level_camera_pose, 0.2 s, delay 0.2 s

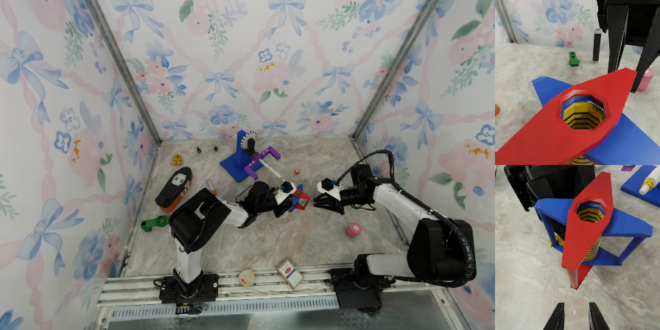R 276 715 382, -80 58 12, 17 3 98, 19. L 189 732 404, 92 26 30, 31 -1 -95, 29. Camera 859, 1 78 62, 100 -1 0
R569679346420558512517503598019 L547683351592526530531499405029

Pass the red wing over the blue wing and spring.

R578677351426564519527502596052 L547682351595526518518500402000
